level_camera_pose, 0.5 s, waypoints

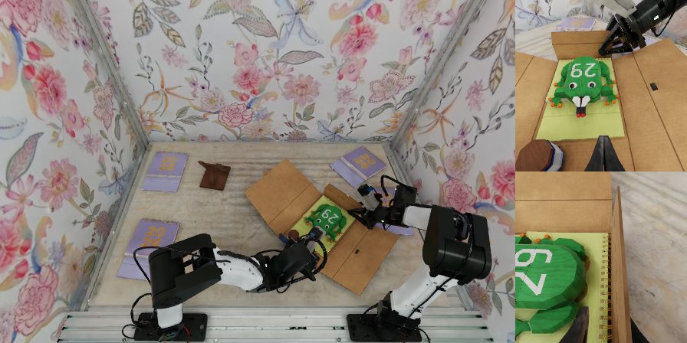R 356 828 507, -61 59 53, 67 3 74, 26. L 183 783 347, 66 42 62, 68 0 -73, 0. Camera 878, 1 77 64, 100 -1 0
R589707377439559553567503574026 L546696337566542562568500427000

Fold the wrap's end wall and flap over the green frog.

R587707376438559551566504575026 L546703336566548558566501425000
